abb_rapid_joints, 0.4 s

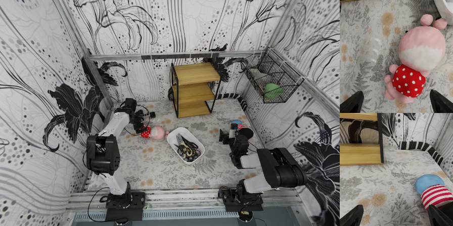R joints 1 86 11 58 4 -3, 353 -315 106, 96 -7 -28, -5 -100 8, 89. L joints -4 101 79 -45 18 71, 405 227 146, 37 -32 -87, -92 -25 -30, 89. Camera -128 55 874, 65 0 -76, -2 -100 -3
T_ROB_R: MoveAbsJ [0.5,85.6,10.9,58.0,4.5,-3.2], vmax, fine, tool0;
T_ROB_R: g_MoveTo 88.6;
T_ROB_L: MoveAbsJ [-4.1,100.9,79.3,-45.0,18.1,70.6], vmax, fine, tool0;
T_ROB_L: g_MoveTo 88.6;

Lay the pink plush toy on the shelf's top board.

T_ROB_L: MoveAbsJ [-8.7,112.9,97.6,-66.6,11.2,82.9], vmax, fine, tool0;
